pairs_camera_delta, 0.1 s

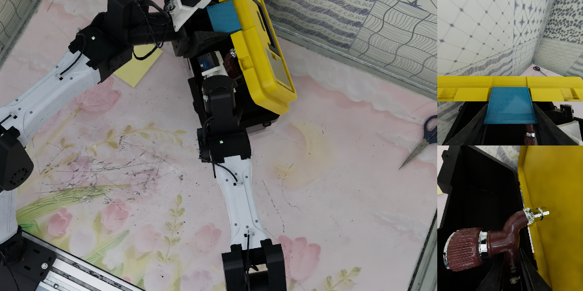R 42 -138 1114, 20 -61 76, 85 -27 -45, 20. L -7 -243 1003, 92 -19 34, 28 92 -26, 64. Camera 1199, 0 -26 -97

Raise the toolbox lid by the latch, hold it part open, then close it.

R: position x=+2 y=-6 z=+59 rotation rx=-7.3 ry=-1.0 rz=+2.4 grip=-20 | L: position x=+0 y=+0 z=+0 rotation rx=+0.0 ry=+0.0 rz=-0.1 grip=-40
